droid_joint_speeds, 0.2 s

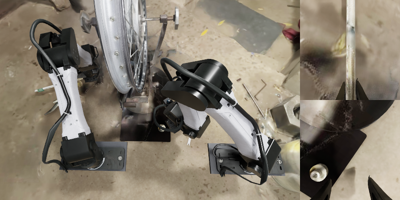R joints 54 145 30 48 10 17, 189 -35 67, 37 22 -90, 57 -82 3, 57. L joints 14 161 87 2 -30 -93, 435 447 45, 16 56 -81, 89 28 36, 14. Camera -14 27 857, 36 7 -93, 2 -100 -6

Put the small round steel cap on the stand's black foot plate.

[-1.07, -0.40, -0.01, -0.38, -0.65, -1.26, 0.37, 0.03, -0.12, -0.14, -0.02, 0.21, 0.89, 1.00]
